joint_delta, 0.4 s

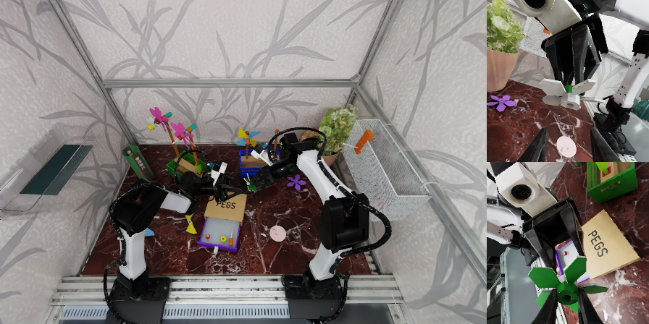R joints 12 98 88 -69 -54 -25, 306 -101 243, -6 81 -58, 64 -42 -65, 20. L joints -30 116 51 80 62 -35, 304 -47 209, -6 -99 12, -92 10 38, 40. Camera -134 -61 878, 65 0 -76, -1 -100 0

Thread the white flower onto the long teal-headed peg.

R500500500500500500480 L488526549533505467501
